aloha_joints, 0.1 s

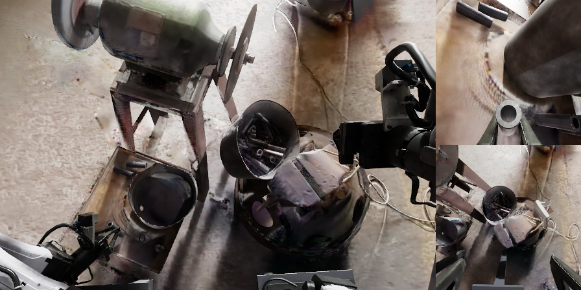R joints -13 76 99 -84 -7 -11, 274 -276 600, 51 1 -86, 1 -100 -1, 92. L joints 56 169 38 33 55 65, 194 278 55, 63 -52 -57, -28 -84 46, 21. Camera 96 -9 1099, 33 -4 -94, -6 -100 2
[0.981, 2.952, 0.668, 0.575, 0.961, 1.140, 0.22, -0.221, 1.328, 1.736, -1.465, -0.114, -0.195, 1.00]

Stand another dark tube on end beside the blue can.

[1.098, 3.040, 0.617, 0.608, 1.078, 1.706, 0.00, -0.221, 1.328, 1.736, -1.465, -0.114, -0.195, 1.00]
